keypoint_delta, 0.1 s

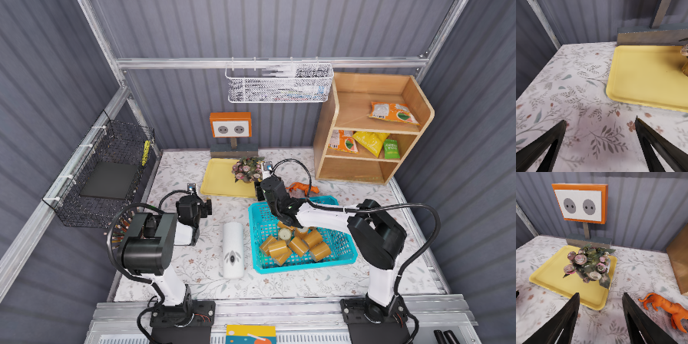R 18 714 549, -23 36 90, 97 1 25, 57. L -269 820 521, -15 48 87, 99 9 12, 90. Camera 873, -1 77 63, 100 1 0

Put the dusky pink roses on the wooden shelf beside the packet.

R473500495506495504497495500
